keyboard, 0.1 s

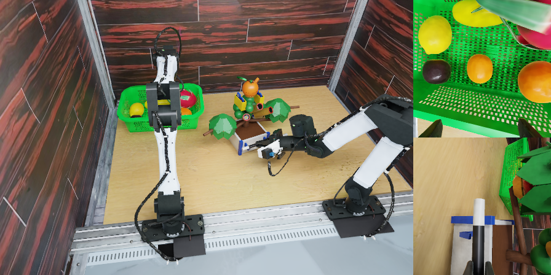R 201 749 758, -81 44 40, -22 -85 48, 10. L -180 673 949, -26 92 30, 96 21 19, 76. Camera 835, 0 68 73, 100 0 0

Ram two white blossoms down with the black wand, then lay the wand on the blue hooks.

R> a1 f1 w2 x10
